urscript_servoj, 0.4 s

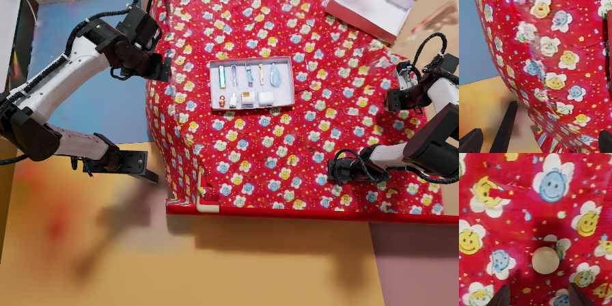R joints -29 79 43 -42 -3 -36, 228 -526 53, 22 -5 -97, 11 -99 8, 50. L joints -34 80 72 -67 -3 -26, 242 254 184, 24 -10 -97, -15 -99 6, 93. Camera -161 10 917, 22 1 -98, 4 -100 -1
servoj([-0.5111, 1.3724, 0.7577, -0.7359, -0.0602, -0.6281]) # right
rq_move(119) # right
servoj([-0.6012, 1.4020, 1.2618, -1.1747, -0.0537, -0.4497]) # left
rq_move(2) # left

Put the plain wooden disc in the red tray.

servoj([-0.5633, 1.4646, 0.8256, -0.7335, -0.0836, -0.6541]) # right
rq_move(120) # right
rq_move(0) # left
